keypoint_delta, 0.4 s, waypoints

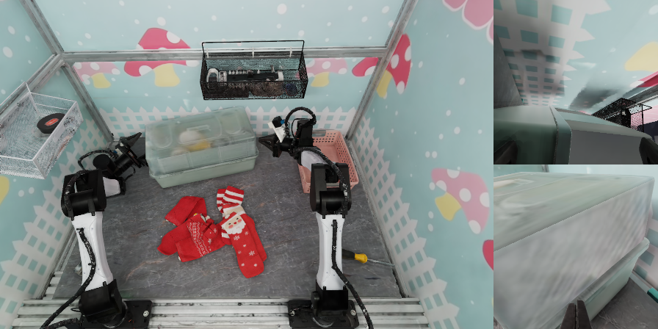R 63 738 711, -89 20 40, 43 11 90, 0. L -422 769 722, 60 -12 79, -27 -96 5, 94. Camera 881, 0 78 62, 100 0 0

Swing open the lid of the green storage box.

R537449401515502533520498531 L502456503504490492504500500
